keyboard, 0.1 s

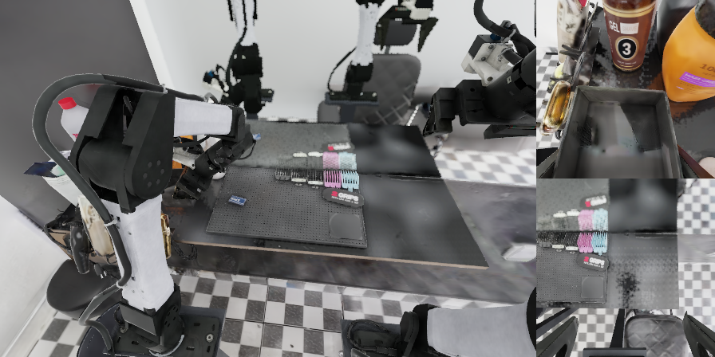R 304 252 328, 5 88 47, 99 0 -11, 92. L -244 455 419, -78 63 5, 9 3 100, 82. Camera 559, -3 73 68, 100 5 0

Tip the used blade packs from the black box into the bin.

L> d1 f4 w1 x14
